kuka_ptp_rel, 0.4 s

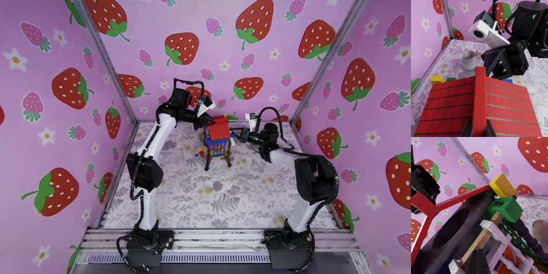R joints 12 104 60 44 -53 41, 444 -77 253, 44 90 0, 69 -34 -64, 0. L joints -18 119 128 -56 52 40, 438 25 322, 15 -88 -44, -99 -17 1, 12. Camera -124 55 882, 64 0 -77, 0 -100 -1

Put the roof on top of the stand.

L: PTP_REL {A1 -0.09, A2 0.44, A3 0.58, A4 -0.11, A5 0.06, A6 0.02}
L: GRIP(0.0)
